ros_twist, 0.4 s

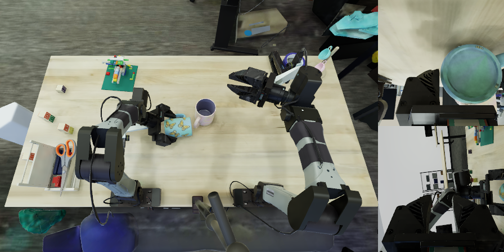R 352 -102 316, 43 90 -12, -9 -8 -99, 35. L 291 108 40, 3 -63 -78, 100 6 -2, 93. Camera -14 35 863, 36 0 -93, 0 -100 0

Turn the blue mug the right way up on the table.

right_twist: {linear: {x: 0.000, y: 0.000, z: 0.000}, angular: {x: 0.00, y: 0.00, z: 0.00}}
right_gripper: {position: 0.035}
left_twist: {linear: {x: 0.000, y: -0.002, z: 0.002}, angular: {x: -0.02, y: 0.00, z: 0.00}}
left_gripper: {position: 0.070}
